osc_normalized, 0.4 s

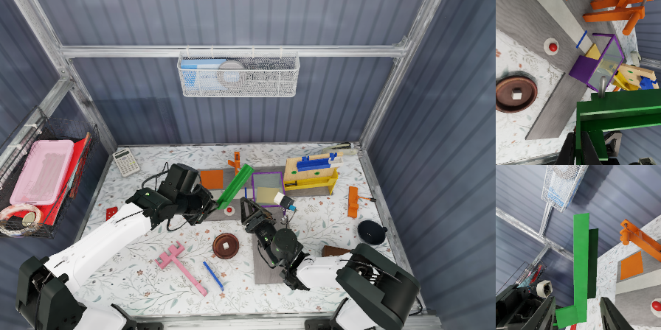R 308 -46 228, 88 47 10, 33 -43 -84, 41. L 310 55 213, 40 -51 -76, 52 -56 64, 3. Camera -113 -45 925, 63 0 -78, -2 -100 -1

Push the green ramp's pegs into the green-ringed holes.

[0.135, 0.081, -0.007, 0.001, 0.001, -0.007, 0.06, 0.002, 0.000, -0.001, 0.000, 0.000, 0.000, 1.00]
